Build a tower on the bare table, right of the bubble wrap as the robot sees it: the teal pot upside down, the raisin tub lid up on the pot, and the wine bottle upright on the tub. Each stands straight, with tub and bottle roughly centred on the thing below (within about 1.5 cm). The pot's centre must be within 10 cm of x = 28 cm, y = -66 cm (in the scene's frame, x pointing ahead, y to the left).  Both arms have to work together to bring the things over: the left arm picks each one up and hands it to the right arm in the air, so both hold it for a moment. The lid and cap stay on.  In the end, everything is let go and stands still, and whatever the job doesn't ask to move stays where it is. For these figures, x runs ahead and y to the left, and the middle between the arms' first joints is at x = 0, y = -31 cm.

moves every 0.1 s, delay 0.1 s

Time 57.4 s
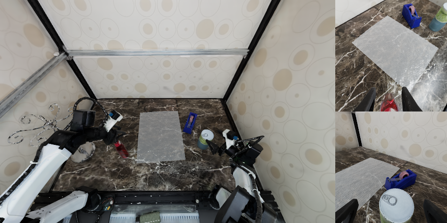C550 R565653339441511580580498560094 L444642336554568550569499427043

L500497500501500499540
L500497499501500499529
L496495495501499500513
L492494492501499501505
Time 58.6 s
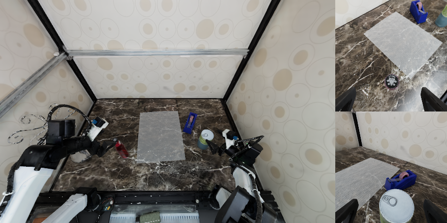C550 R565653339441511580580496560094 L431638323544570556576504435094

L492520483492502503500
L494517486493502502500
L496515488494503501500
L498513490494503500500
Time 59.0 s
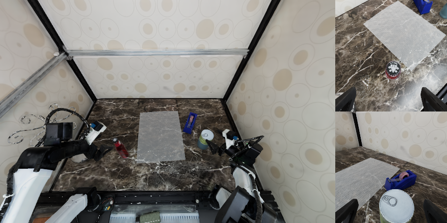C550 R565653339441511580580496560094 L428641320541574553576504436094

L498513491495503500500
L499513492494503500500
L498513492494503500500
L499511493495503500500
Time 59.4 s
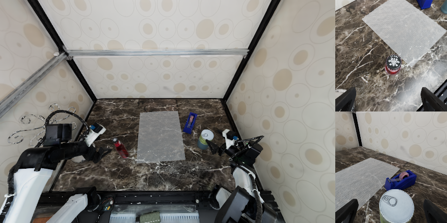C550 R565653339441511580580496560094 L426643318541576551576503435094

L500510494496503499500
L503508494496503499500
L503507496496502499500
L503506496496502499500
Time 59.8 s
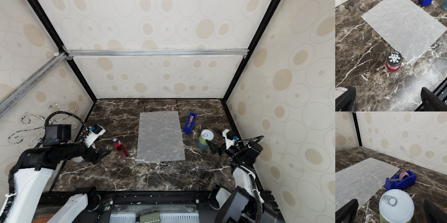C550 R565653339441511580580496560094 L425644318540577550576502435094

L503506497497502499500
L502505497497502499500
L502503497
L502502498
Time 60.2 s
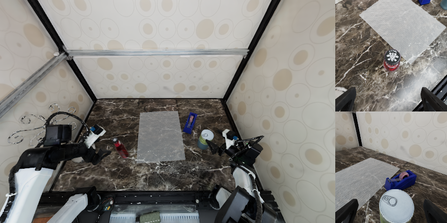C550 R565653339441511580580496560094 L426645317541577548575501434094

hold
hold
hold
L503504504500500500493
L507508508500500500493
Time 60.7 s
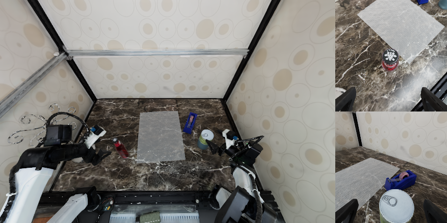C550 R565653339441511580580496560094 L426646316542577547575500434093

L512514515501499500486
L513516522502498500486
L507511522503496501486
L505507524504494501486
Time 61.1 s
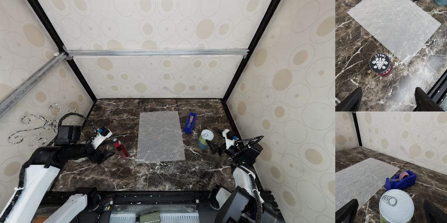C550 R565653339441511580580496560094 L432652318545579542571496430073

L504505523505494501490
L506505521505495501500
L504505520504495501500
L501502517504495501500
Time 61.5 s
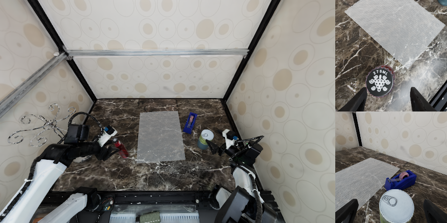C550 R565653339441511580580496560094 L434656322545579542572497431063

L500501516504495501500
L500500514504495501500
L501502514503496501500
L501502513503496501500
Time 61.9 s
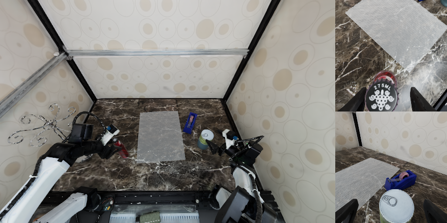C550 R565653339441511580580496560094 L436657324544578544573497431063

L501503514503496501500
L501501512503496501500
L499499511503496501500
L498497509503497501500
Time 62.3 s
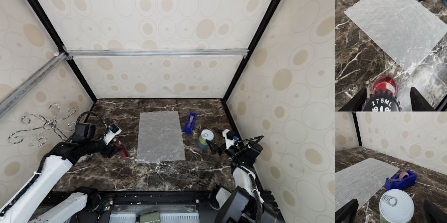C550 R565653339441511580580496560094 L437659326544579543573497432063

L497497508503497501500
L497497507503497501500
L497497507503497501500
L497497506503497501500
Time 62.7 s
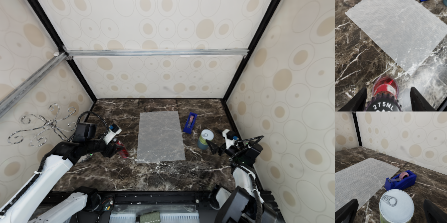C550 R565653339441511580580496560094 L437659327543578545574498432063

L498498504502498501500
L499499502
hold
hold
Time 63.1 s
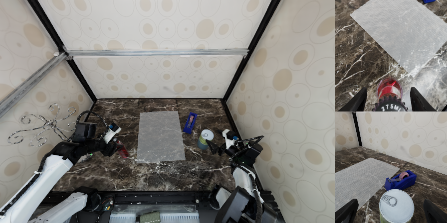C550 R565653339441511580580496560094 L436658328542578547575500434063

hold
hold
L500500499500500500493
L500499499500500500493
L500499499500500500486
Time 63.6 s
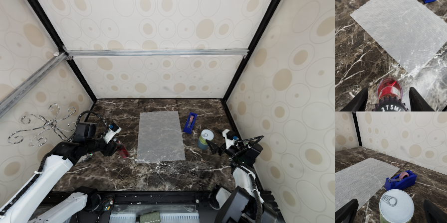C550 R565653339441511580580496560094 L436658328542578547575500434057

L500499500500500500486
R494496501501498499500 L500499500500500500486
R489491502502495499500 L500499500500500500486
R477486505502490498500 L500499500500500500486
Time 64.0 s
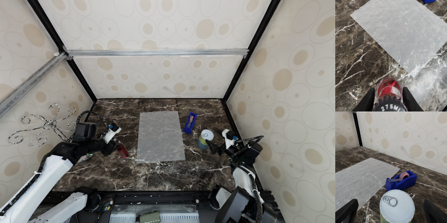C550 R563652339439511578578495562094 L436658328542578547575500434035

R470482507503487497500 L500499500500500500486
R464481509502484497500 L499492500500500500486
R462483510502484497500 L499485500500500500493
R469489509500487498500 L500482500500500500493
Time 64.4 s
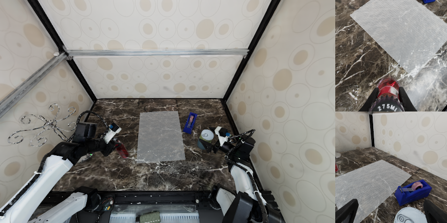C550 R550648340426511566566492575094 L436658327541578546575499434030

R469495509499488499500 L501469501501500500493
R467497510499488499500 L502456505503501499490
R468496510500488498500 L504450508506501498490
R467495511501488498500 L512448514509505496490
